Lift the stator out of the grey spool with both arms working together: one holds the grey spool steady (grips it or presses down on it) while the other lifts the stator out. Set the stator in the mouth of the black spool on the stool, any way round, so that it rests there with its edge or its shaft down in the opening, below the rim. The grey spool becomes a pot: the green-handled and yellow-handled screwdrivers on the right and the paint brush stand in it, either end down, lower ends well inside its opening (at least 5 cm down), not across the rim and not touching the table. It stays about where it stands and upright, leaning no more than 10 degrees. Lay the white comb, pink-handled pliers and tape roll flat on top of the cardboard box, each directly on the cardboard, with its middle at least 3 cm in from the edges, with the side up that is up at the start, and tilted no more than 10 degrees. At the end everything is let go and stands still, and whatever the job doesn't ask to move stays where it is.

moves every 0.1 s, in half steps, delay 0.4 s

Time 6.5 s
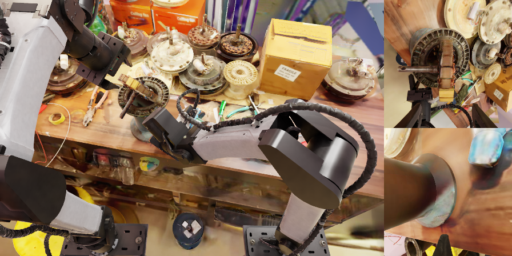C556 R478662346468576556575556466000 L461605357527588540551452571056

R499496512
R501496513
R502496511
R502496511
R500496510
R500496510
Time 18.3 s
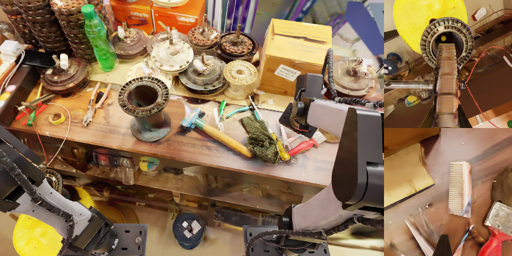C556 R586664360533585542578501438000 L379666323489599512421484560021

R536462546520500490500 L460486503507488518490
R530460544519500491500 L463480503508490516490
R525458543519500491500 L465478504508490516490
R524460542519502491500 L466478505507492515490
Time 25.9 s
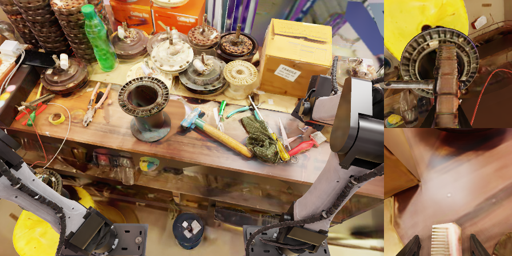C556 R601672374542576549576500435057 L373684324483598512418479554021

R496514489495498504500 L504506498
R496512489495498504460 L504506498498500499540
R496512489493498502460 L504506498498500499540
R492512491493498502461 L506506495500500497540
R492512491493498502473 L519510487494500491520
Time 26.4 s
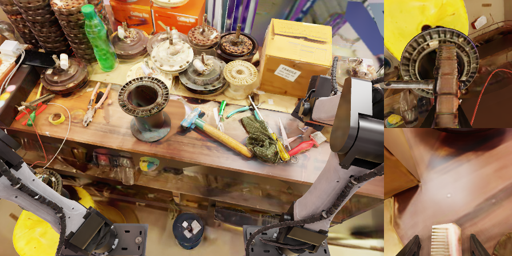C556 R601672373542576549576500435048 L372684324483598512418479554025

R492512491493498502473 L523512485494498488515
R492512491493498502473 L531512481492498487506
R492512491493498502490 L534514478492498484500
R492512491493498502490 L535514479490498483500
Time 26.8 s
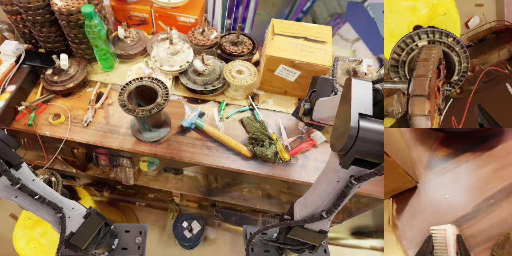C556 R601672373543576549576500435027 L369683326478596515420473554073

R492512491493498502490 L537514477490498483500
R493512490493498502490 L537514477490498483500
R494512491493498502490 L537514477490498483500
R496510492 L538514476490498483500
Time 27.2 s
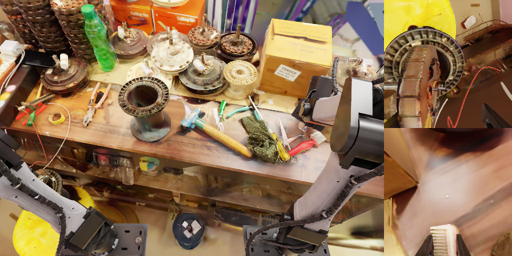C556 R601672373543576549576500435027 L369683326477596516421472554078

R496510492 L541514475490498483500
R493504490 L543512472492498484500
R491500488 L547512470492498484500
R486482482 L552504466492498484500
R483464475 L553494469492498487500
R476434472 L550476470494498488500
R474404478 L551464468492498487500
R477366501508496499490 L552456474491502486500
R485338521515496496490 L554452478489506484500
R495362531519498494490 L550470480487506483500
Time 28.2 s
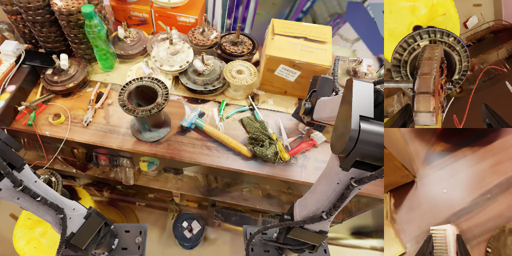C556 R600671369541580544576497435027 L371682325477596516421472554078

R492374531516496495490 L543478489486512485500
R492386524511496496490 L541482495486518485500
R493374530512496497490 L540482500487522488500
R494356538519496494490 L537480507486528489500
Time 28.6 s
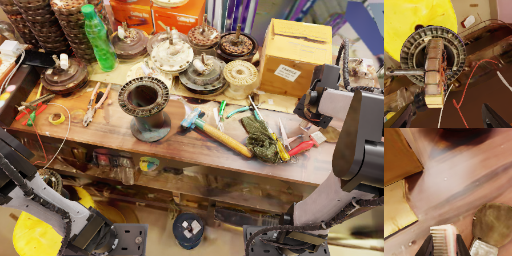C556 R597656368539581544577497436027 L374673324476596517422471555078

R491352536519494494490 L534482510486530492500
R489356532516494495490 L533484512485532494500
R484358535516492495490 L535486513483534493500
R482362541516490495490 L534488515483538493500
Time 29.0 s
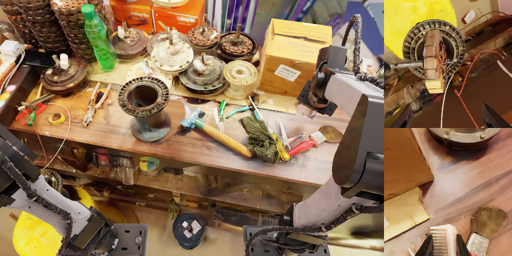C556 R596646370538582543578496437027 L376670327478596517428473564078

R483386537514490495490 L530490510483534493500
R477406548511486496490 L532496511480538493500
R470418557510484497490 L535500513479542492500
R476432549510486497490 L534506505480532490500
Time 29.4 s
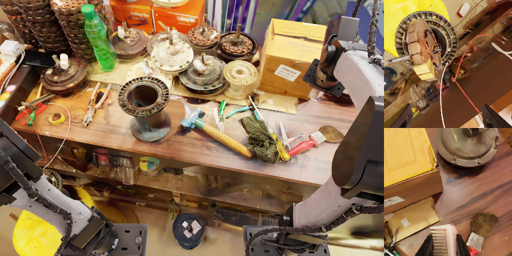C556 R594629375537580546580498439027 L377666334479596519442472576078

R471438556512484497490 L531506508479534492500
R469442562512482497490 L532504511478538493500
R464444583515478496490 L532500521476546495500
R458446591517474497490 L533500527476550495500
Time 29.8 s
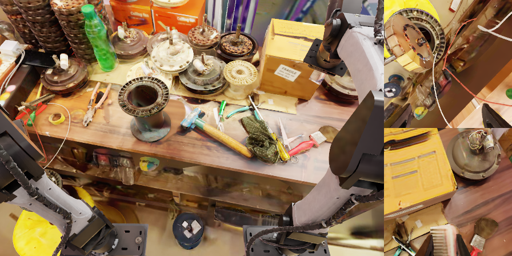C556 R591621382535581548583498444027 L379662341479596521461472588078

R458450588517474497490 L531500523476552495500
R459450586517476497490 L530502520476552495500
R460452588518476496490 L531504518474552495500
R459456586518476496490 L533504519474552495500
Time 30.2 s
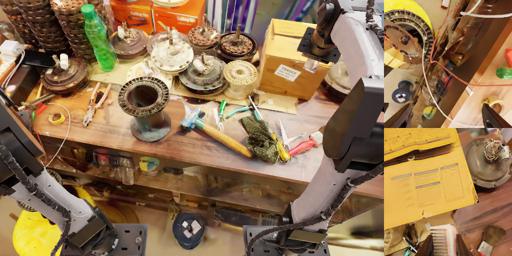C556 R587620391531581549586498450027 L381660348481596521480475595078

R461466583517476497490 L532506521472554497500
R465474581517478497490 L530508520474554498500
R473486574517480497490 L529512519474554498500
R480490565517484497490 L528514516475550497500
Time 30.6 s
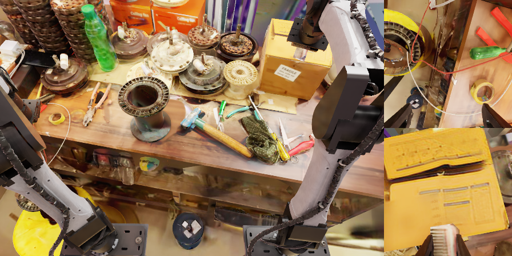C556 R582620403526581553591498458027 L383657357482596522506479598078

R485478554520488497490 L525518503476536495500
R491468553524490498490 L524518501476534495500
R493466550525492496490 L523520499476532495500
R494472548524492498490 L520520503478532496500
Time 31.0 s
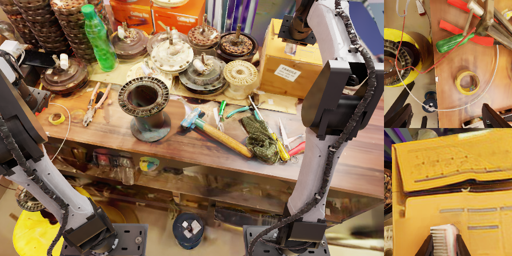C556 R578627411522582552594498465027 L385655365484596522533484593078

R495474544521492498490 L519520494481524496500
R496478536518494499490 L521522488479520495500
R495482531517494497490 L518520489482518494500
R496484529514494498490 L518520493482518494500
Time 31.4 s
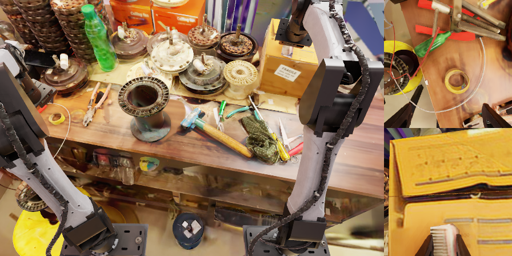C556 R578628415521581555594498466027 L387655369485597521549488586078

R495488526514494498490 L518520493482518494500
R495490524511494498490 L518520493482516494500
R495494524511494498490 L519522491482516494500
R496492519510494497490 L518522486482510494500
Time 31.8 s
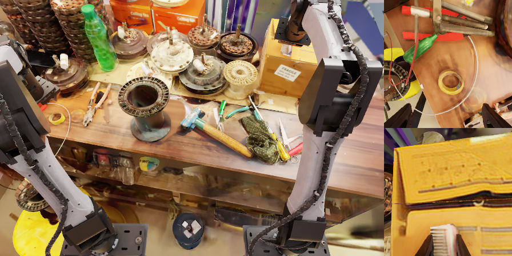C556 R578629417521580557594499467027 L387655372486597521558491581078

R494492518510494497490 L517522480483506493500
R494492515508494499490 L515522476483502493500
R495492514507494498490 L513522475484500491500
R494492511506494499490 L512522477484500491500
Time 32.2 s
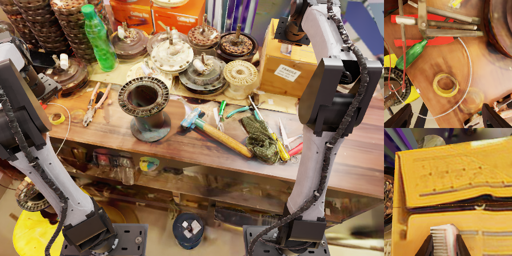C556 R578629418521578559594500467027 L388655374486597521564493576078

R494492511506494499490 L512520477486500492500
R494492511506494499490 L512520477486500492500
R494492511506494499490 L512522477486498492500
R494492511506496499490 L512522477486498492500
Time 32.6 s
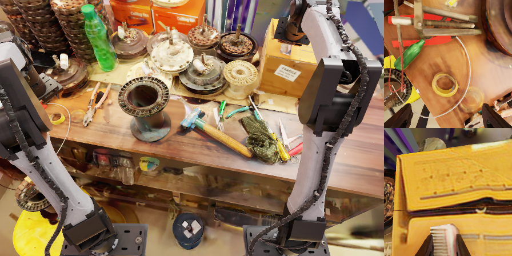C556 R578629418521578559594500467027 L388655374487597520565493576078

R496492509506496499490 L512522477486498492500
R496492509506496499490 L512522477486498492500
R494492511506494499490 L512520477486498492500
R494492511506494499490 L512522477486498492500
R494492511506494499490 L511520478486498492500
R494492511506496499490 L510516483488498493500
R496492509506496499490 L510514483489498494500
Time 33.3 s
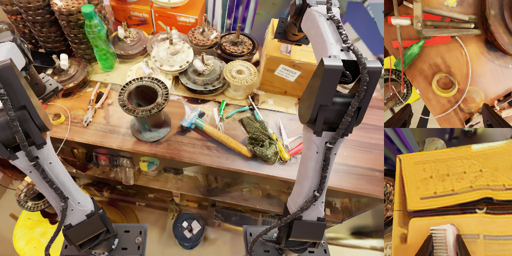C556 R578629418521578559594500467027 L389655374487597519566494575078

R496492509506496499490 L509512484491498496500
R496492509506496499490 L509512484491498496500
R496492509504496498490 L509512484491498496500
R497492508504496498490 L509512484491498496500
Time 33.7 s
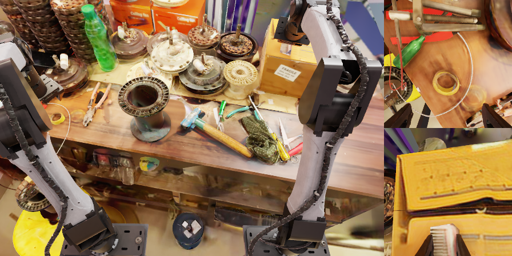C556 R578629418521578559594500467027 L389656373488598518565494575078

R497492508504496498490 L509512484492498494500
R496492509504496498490 L509512484492498494500
R494492508506496499490 L511512486492498494500
R494492508506496499490 L509512487492498494500
R494492508506496499490 L509512487492498494500
R495492506 L508512489494498495500
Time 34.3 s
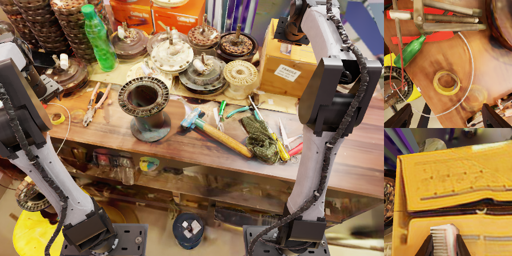C556 R578629419521578560594500467027 L389656373488598517565495575078

R495492504 L507510490494498495500
R495492504 L507510490494498495500
R495492504503496500529 L507516490494498495495
R495492504503496500529 L506522492494498495495
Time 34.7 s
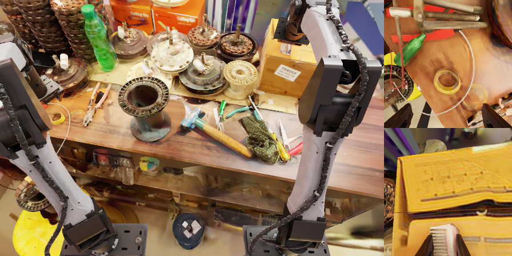C556 R578629419521577560594500467027 L389656372488598517565495575078

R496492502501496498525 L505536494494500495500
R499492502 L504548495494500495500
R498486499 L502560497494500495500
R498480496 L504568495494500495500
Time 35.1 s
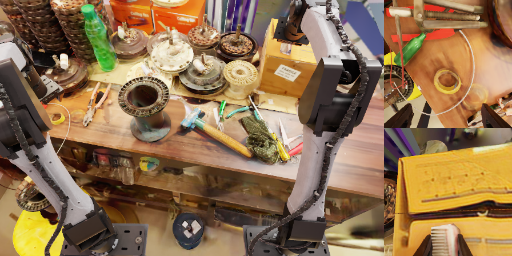C556 R577629419520577561595501468053 L389656372488598517565495576074

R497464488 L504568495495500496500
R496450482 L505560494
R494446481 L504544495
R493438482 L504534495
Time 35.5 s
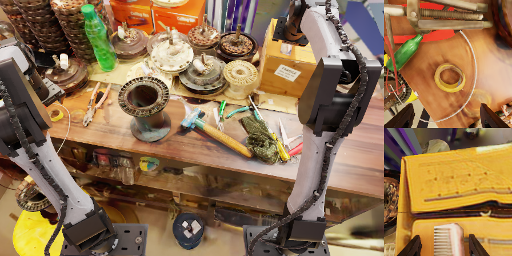C556 R577629419520577561595500469055 L389662373489598516565495576074

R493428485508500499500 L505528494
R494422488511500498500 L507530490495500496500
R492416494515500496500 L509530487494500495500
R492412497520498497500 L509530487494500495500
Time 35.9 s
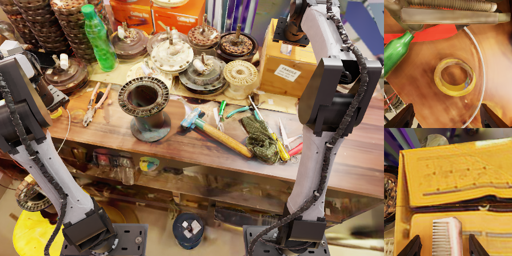C556 R577629417520580557595499469055 L388668374488598516565495576074

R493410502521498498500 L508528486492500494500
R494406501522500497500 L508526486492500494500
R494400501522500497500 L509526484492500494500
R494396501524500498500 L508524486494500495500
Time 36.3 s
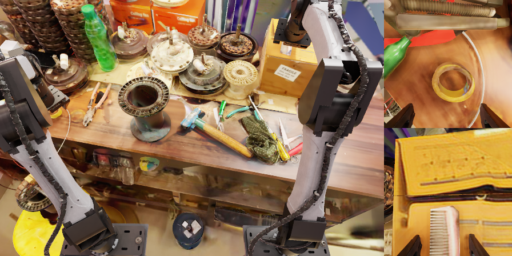C556 R577629414519582554595498469055 L388669374488598517565495575074

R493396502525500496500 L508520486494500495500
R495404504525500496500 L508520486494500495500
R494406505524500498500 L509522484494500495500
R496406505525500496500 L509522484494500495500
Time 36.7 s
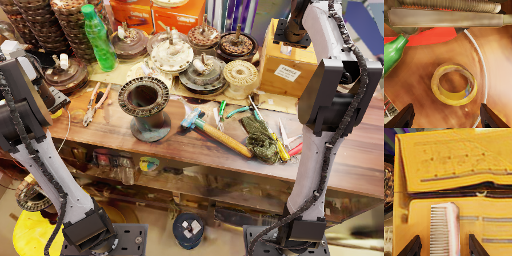C556 R576628413519583553595498469055 L388670374488598517565495575074

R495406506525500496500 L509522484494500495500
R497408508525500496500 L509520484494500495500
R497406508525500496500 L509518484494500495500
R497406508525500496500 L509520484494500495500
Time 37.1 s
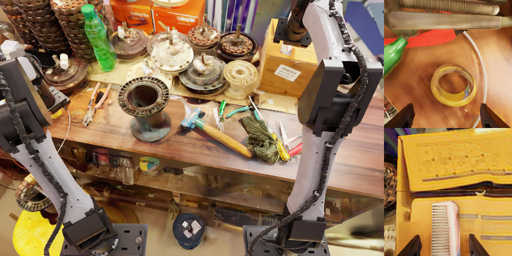C556 R576627413519583552595498469055 L388670374488598517565495575074

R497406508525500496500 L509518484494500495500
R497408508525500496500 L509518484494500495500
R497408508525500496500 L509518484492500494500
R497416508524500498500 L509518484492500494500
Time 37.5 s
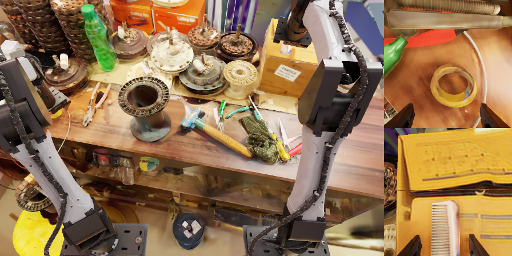C556 R576627413519583552595498469055 L388670374488598517565495575074

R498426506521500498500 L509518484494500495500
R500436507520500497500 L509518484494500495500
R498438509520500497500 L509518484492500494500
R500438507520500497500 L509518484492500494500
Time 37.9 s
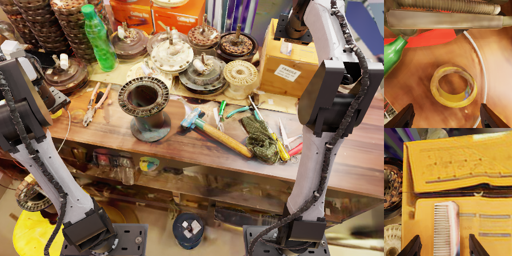C556 R576624413519581555595498469055 L388670374488598517565495575074

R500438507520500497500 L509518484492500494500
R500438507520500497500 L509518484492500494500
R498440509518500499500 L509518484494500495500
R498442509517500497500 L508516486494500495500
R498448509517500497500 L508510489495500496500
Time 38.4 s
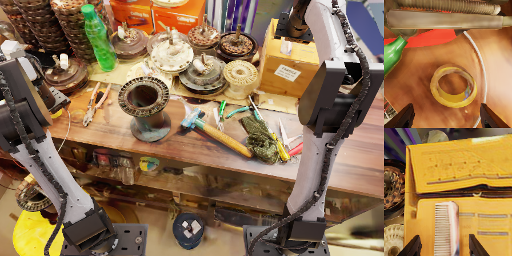C556 R576623413519581555595499469055 L388670374488598517565495575074

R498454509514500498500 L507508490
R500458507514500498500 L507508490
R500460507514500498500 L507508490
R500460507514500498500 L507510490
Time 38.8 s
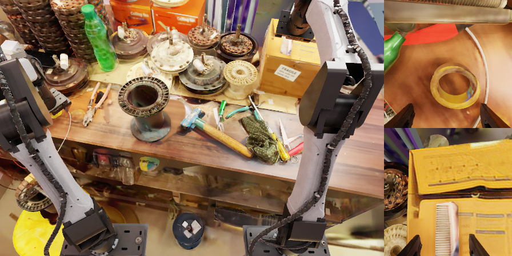C556 R576621413519580557595499469055 L388671374489598516565495576074

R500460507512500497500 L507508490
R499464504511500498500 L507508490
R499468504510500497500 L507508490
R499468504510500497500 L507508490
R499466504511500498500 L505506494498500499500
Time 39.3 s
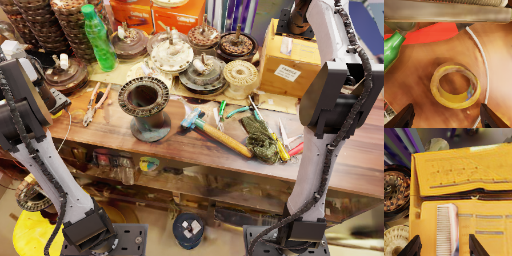C556 R576620413519579558595499469055 L388671374489598516565495576074

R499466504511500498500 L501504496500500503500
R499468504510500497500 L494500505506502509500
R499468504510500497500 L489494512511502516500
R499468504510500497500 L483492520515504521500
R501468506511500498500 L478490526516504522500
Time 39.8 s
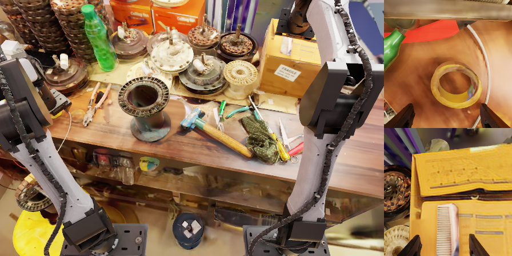C556 R576620413519579558595499469055 L389672373489598516565495576074

R499468504511500498500 L477490531518504523500
R501468506510500497500 L476490529517502520500
R499474504508500499500 L475492534517500520500
R499478504507500498500 L472494539517500520500
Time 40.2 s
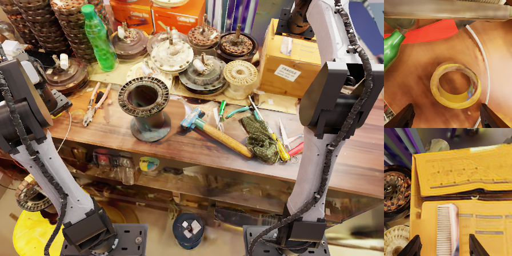C556 R576619413519579558595499469055 L388672374485597519567496574074

R499478504507500498500 L473494537517500520500
R499478504507500498500 L477496531515500516500
R502478504507500500500 L482498524512500514500
R502478504507502500500 L486496519509500512500
